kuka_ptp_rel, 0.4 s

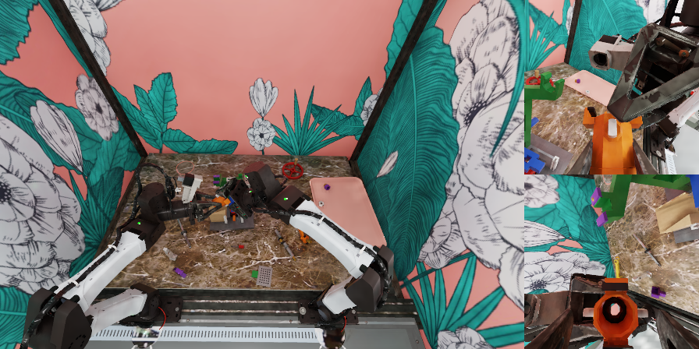R joints 47 86 86 -36 -18 78, 264 47 304, 31 78 -55, -22 -51 -83, 73. L joints -18 63 42 11 56 -16, 259 75 290, 27 -96 -9, -87 -29 40, 34. Camera -122 -60 910, 63 -1 -78, 1 -100 2

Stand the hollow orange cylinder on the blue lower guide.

R: PTP_REL {A1 0.30, A2 0.86, A3 -0.03, A4 0.93, A5 0.22, A6 0.17}
R: GRIP(73.2)
L: GRIP(0.0)
